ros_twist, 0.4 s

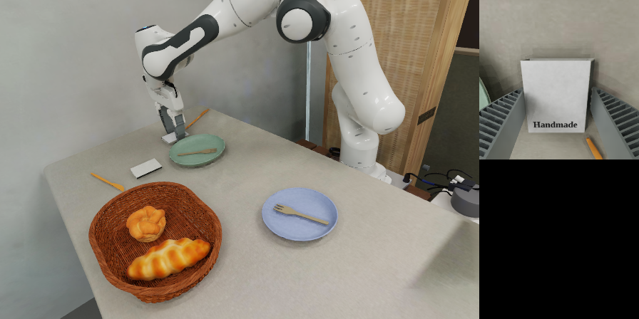R 386 -514 16, 0 0 -100, -1 -100 0, 72. Camera 745 412 514, -47 -69 -56, -78 62 -11

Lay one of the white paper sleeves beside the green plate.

twist: {linear: {x: 0.002, y: 0.001, z: -0.001}, angular: {x: 0.00, y: 0.01, z: 0.00}}
gripper: {position: 0.087}
